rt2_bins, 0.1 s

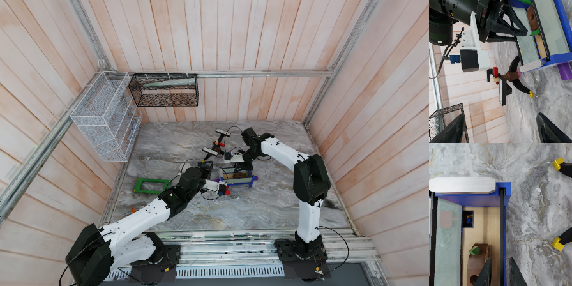R 354 -57 89, -4 49 -87, 100 6 -1, 19. L 289 75 188, 78 -47 -42, -37 19 -91, 80. Camera -117 59 880, 63 -1 -78, -2 -100 0

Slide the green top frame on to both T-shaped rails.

0 128 126 132 128 128 128 201 127 135 125 135 134 131 34
